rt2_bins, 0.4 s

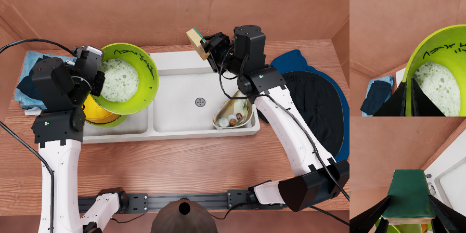R 448 -72 360, 77 50 -40, -21 -40 -90, 55. L 376 260 400, 92 -6 -39, -24 -87 -43, 5. Camera 3 19 887, 38 2 -93, -3 -100 -4

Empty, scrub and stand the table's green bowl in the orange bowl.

0 151 135 110 100 109 134 215 136 164 123 107 160 138 255
